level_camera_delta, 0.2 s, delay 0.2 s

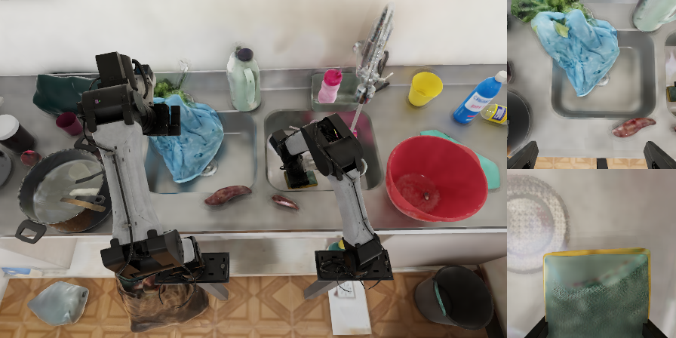R 157 1012 492, 29 96 6, 16 1 -99, 65. L -240 580 428, -2 87 50, 100 1 2, 95. Camera 1037, -1 89 47, 100 2 0

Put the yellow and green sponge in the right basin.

R506504488496500497493 L500500500
